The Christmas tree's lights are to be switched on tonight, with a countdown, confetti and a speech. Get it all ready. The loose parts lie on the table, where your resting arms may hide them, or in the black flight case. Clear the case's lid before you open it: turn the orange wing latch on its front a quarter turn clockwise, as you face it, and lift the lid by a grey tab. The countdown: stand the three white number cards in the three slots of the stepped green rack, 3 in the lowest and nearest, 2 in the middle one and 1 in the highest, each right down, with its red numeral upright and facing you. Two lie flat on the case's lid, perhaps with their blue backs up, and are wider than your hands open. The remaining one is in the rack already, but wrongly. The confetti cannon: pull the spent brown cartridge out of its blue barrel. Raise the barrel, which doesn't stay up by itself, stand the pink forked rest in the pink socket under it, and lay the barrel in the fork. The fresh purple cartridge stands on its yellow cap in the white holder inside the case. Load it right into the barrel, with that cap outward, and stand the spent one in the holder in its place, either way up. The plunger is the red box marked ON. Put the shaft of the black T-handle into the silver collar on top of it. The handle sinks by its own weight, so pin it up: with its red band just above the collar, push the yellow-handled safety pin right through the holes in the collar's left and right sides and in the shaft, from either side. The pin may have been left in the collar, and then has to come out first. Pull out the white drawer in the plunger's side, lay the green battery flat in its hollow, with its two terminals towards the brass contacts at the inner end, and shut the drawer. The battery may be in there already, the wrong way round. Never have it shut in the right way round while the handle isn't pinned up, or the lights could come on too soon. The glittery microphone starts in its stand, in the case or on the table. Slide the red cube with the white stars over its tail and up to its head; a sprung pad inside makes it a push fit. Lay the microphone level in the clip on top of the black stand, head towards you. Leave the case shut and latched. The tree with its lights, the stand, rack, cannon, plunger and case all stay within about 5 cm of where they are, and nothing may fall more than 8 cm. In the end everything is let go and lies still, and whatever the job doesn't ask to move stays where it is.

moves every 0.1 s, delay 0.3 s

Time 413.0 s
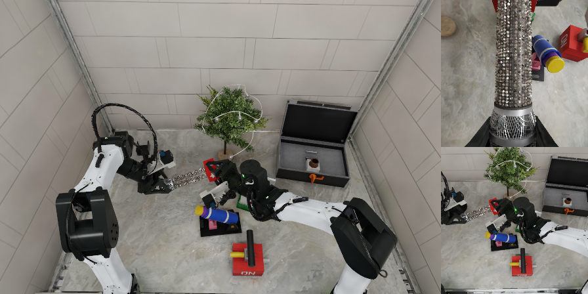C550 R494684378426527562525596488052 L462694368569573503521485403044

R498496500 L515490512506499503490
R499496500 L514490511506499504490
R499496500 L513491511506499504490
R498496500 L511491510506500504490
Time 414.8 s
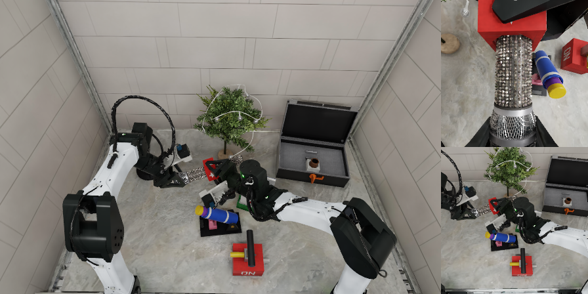C550 R493683378426525562524597489052 L473690371567574506521490403044

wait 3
L502500502
R500501500500499500490 L505500503
L509499504
R501501500499498501490 L511498504
R500501500 L513497504
L514498504
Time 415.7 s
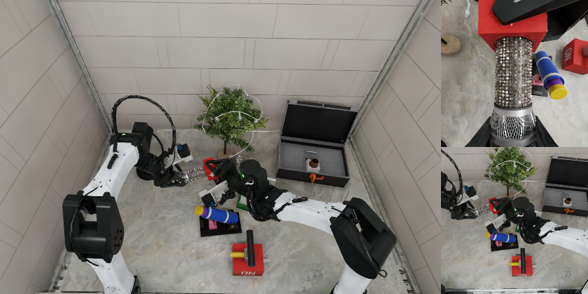C550 R494683378426525563524597489052 L474690372567574507521491403044

L515498504
L516499505498498500490
L517499505
L517499506
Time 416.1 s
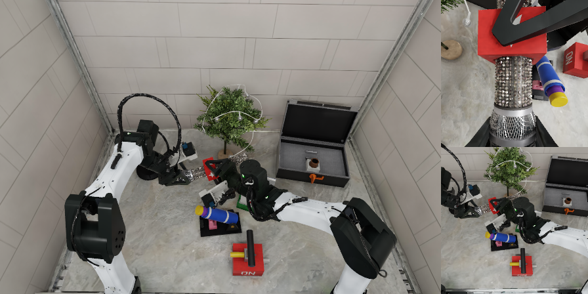C550 R493683378426525562523597489052 L478689373567574508521492402044

R500501500 L517499506
L518500507497500498490
R501502500 L519501507497500498490
R501503501 L520501507497500498490
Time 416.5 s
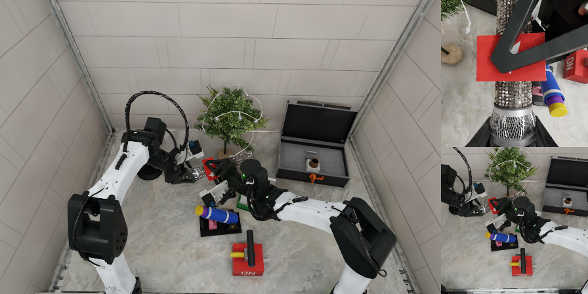C550 R493682378424524561522597489052 L483687373565575509522493403044

R501503501 L519501507498500498490
R501503501 L519501507498501498490
R501503501 L518502506498501498490
R500502500 L518501505498502497490
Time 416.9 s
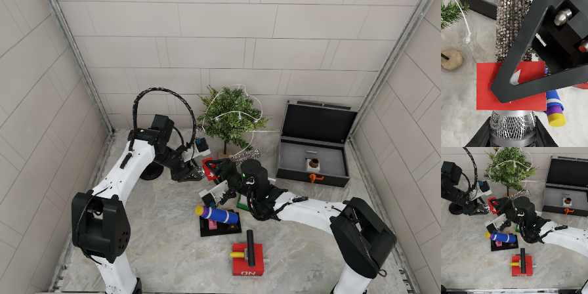C550 R493682378424524561522597489052 L487686374565575509522492403044

R498502498 L516502503498502496490
R498502497 L514501502498503496490
R497501497 L513502501498503495490
R497501497 L512502501498503495490
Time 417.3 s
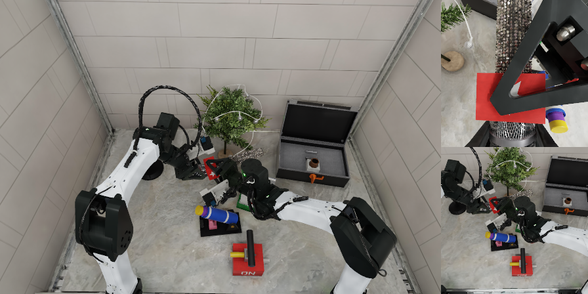C550 R494683379425525562523597489052 L489685376563577510524493403044

R498501497 L512502501498503495490
R498501497 L512502501498503495490
R497501497 L512501501499503495490
R497498496 L511499500499503496490
R496496496 L510497500500502496490
R496495495502497501490 L509495499500502496490
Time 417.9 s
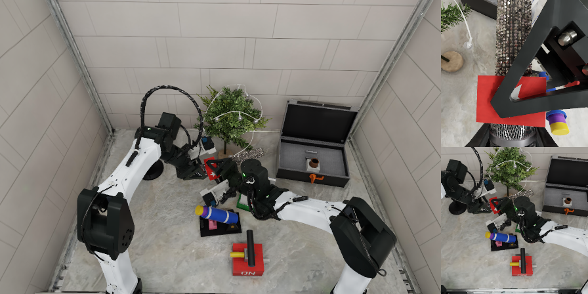C550 R495684379427526563524596487052 L490687376564577508524491403044

R495495495502497501490 L509495499501502496490
R495494495502497501490 L508495499501502496490
R495494495502497501490 L508495499501502496490
R495495495502497501490 L508495499501502496490
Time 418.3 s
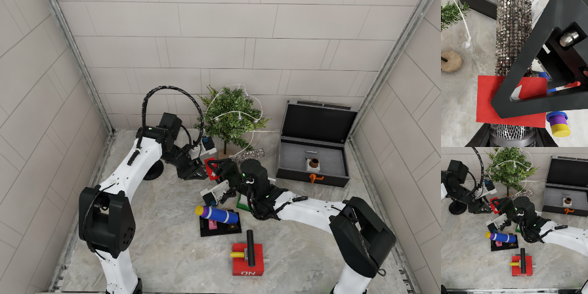C550 R495684379427527563524596487052 L490687376564577508523491403044

R495494495502497501490 L508495499501502496490
R495495495502497501490 L508495499501502496490
R495495495501497501490 L509495499501502496490
R495495495501497501490 L508495499501502496490
R495495495502497501522 L508495499501502496490
R495495495502497501522 L508495499501502496490
R496495495501497501517 L508495499500502496490
R506502505 L498497499
R516501499 L497497499
R524499493 L497497499
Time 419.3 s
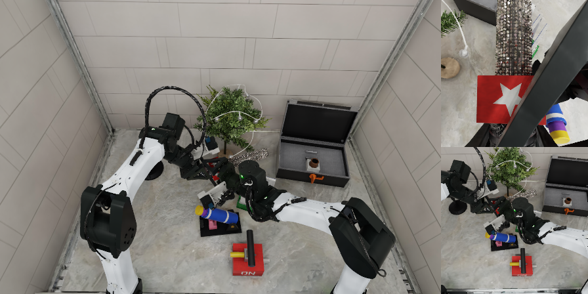C550 R491682376424524560522597490073 L493687376566575507521491403044

R535497484499502498500 L497498500
R544496478499503497500 L495500501
R543498483499504497500 L493502502501498503490
R538505490498506496500 L494502501501499504490
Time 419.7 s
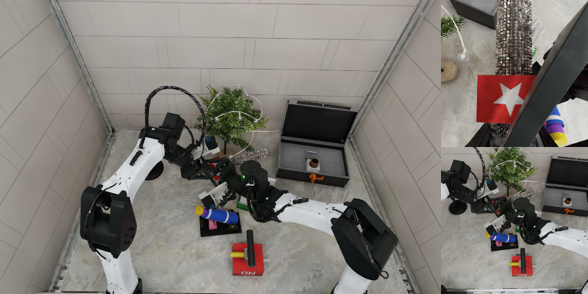C550 R493680373422523558521597491073 L495686375569572505519489402044

R530518501495508494500 L494503501501499504490
R525528507494509492500 L494502501501499503490
R521532509493508492500 L495501500
R520533509493508492500 L496501500
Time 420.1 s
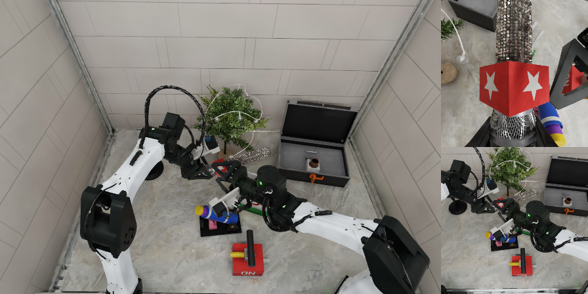C550 R499671365419515556517599497073 L495686376568573506520489403044

R520532509493508492500 L498500499
R520531510493508492500
R517526508494508493500
R512517506495506495500
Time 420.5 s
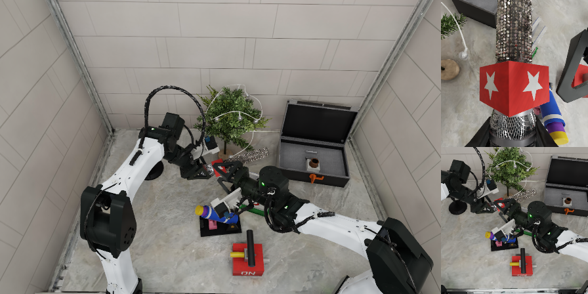C550 R500672365419517556518598496073 L493686376567574507521490403044

R507509503497504497500
R504503501
hold
hold
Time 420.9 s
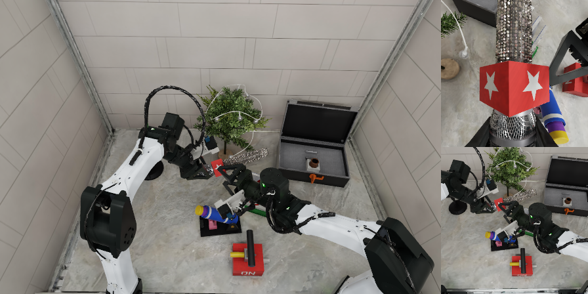C550 R504679367424524560523597490073 L493686376567574507521490403044

hold
hold
hold
R504500506500500500478
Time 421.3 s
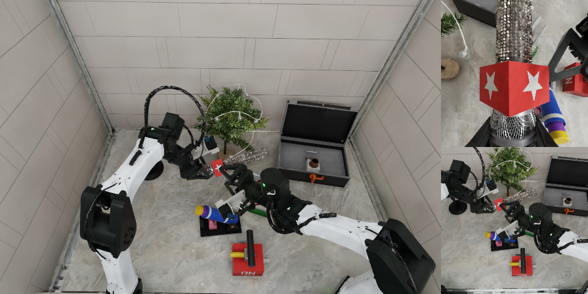C550 R505679367425525561523597490073 L493686376567574507521490403044

R509500511501500499478
R514500517501501499488
R515500518501500499500
R513499517502500499500
R512498517502500499500
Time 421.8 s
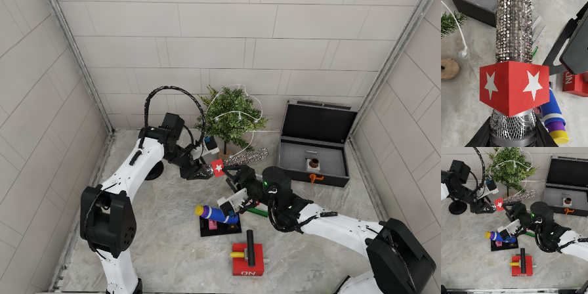C550 R509679371427525563523597489052 L493687376567574506521490403044

R500499514
R488500512
R479501512502497500500
R477502513502497500500
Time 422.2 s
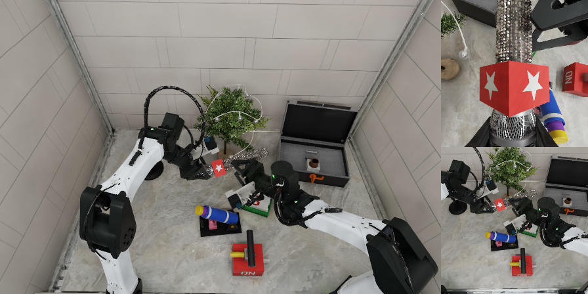C550 R516679376430525567523597488052 L493686376567574507521490403044

R478501509502497500500
R478497506503497501500
R479496502503498501500
R480496501503498501500
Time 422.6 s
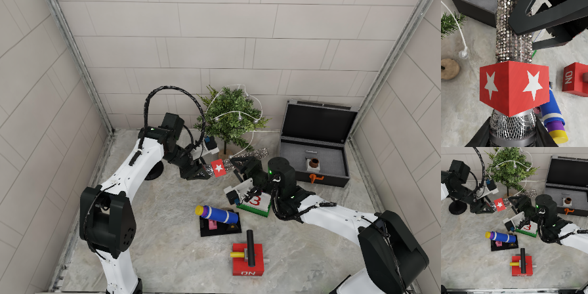C550 R513681380430527566524596487052 L493686376567574507521490403044

R480497501503499501500
R480496502502499501500
R480497501
R480497501502498502500
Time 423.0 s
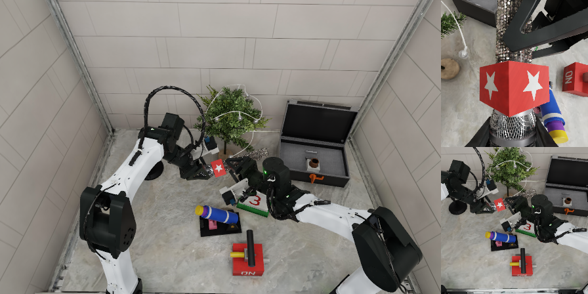C550 R509682379429527565525596487052 L493686376567574507521490403044

R484498501
R485498501502498502500
R486497500501498501500
R486497500501497501500
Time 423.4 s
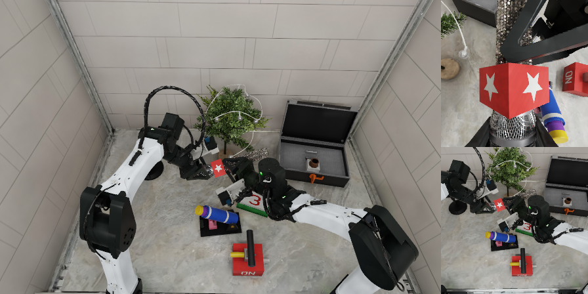C550 R507682379430526566525596488052 L493686376567574507521490403044

R486497500501497501500
R486497500501497501500
R489499499501497501500
R493499498
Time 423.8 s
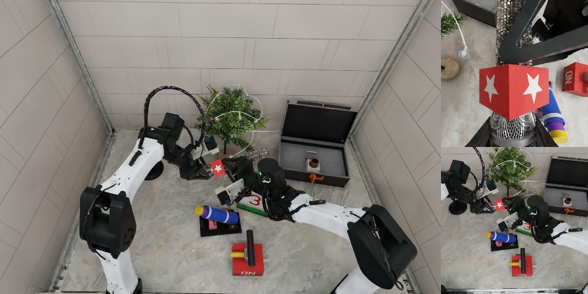C550 R507682380430526567525596488052 L493686376567574507521490403044

R495500498
R496500498
R497500498
R497500497
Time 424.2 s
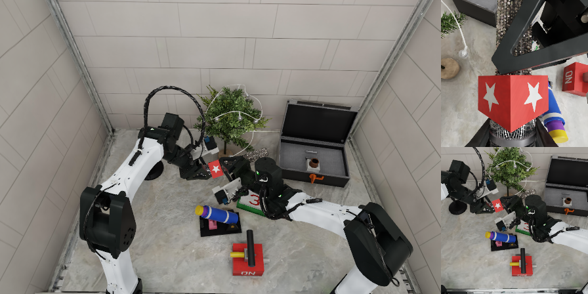C550 R505682380429525566524596489052 L493686376567574507521490403044

R498500497
R498499497
R498500498
R498499498
R499500498
R499500498
R499500498
R499500498
R499500498
R499500498
R499500498
R499500498
R505499498
R511498497
R518497492499499499500
R525495487
R534493481 L500500500
